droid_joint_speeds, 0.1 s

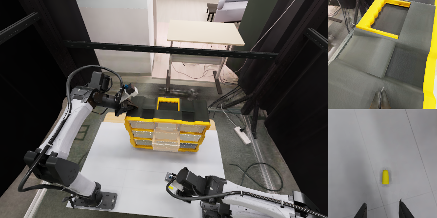R joints 71 58 29 -34 -1 -1, 73 -85 66, 13 45 -88, 96 -29 -1, 35. L joints -7 91 100 -66 47 48, 346 146 327, 30 -77 -57, -94 -35 -1, 0. Camera -86 -14 859, 63 4 -77, 9 -100 2

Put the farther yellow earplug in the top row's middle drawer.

[0.00, 0.31, -0.18, 0.54, 0.02, 0.00, 0.61, -0.01, -0.06, -0.09, 0.10, 0.00, -0.10, 1.00]
